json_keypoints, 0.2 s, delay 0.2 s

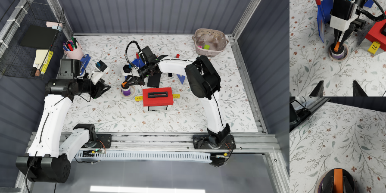R 285 137 90, -30 83 -47, 94 35 1, 11. L 210 217 198, 49 -51 -71, -72 -69 0, 40. Camera -196 23 840, 47 2 -88, 1 -100 -1
{"right": {"points": [321.5, 37.6, 146.0, 271.1, 132.0, 89.5, 299.7, 142.5, 89.8]}, "left": {"points": [150.6, 277.5, 282.4, 188.3, 195.9, 197.5, 231.2, 237.2, 197.7]}}

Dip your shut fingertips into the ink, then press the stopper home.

{"right": {"points": [322.4, 35.2, 149.0, 260.6, 125.1, 92.2, 311.2, 143.8, 92.4]}, "left": {"points": [150.7, 277.4, 282.5, 188.2, 195.8, 197.5, 231.4, 237.5, 197.8]}}
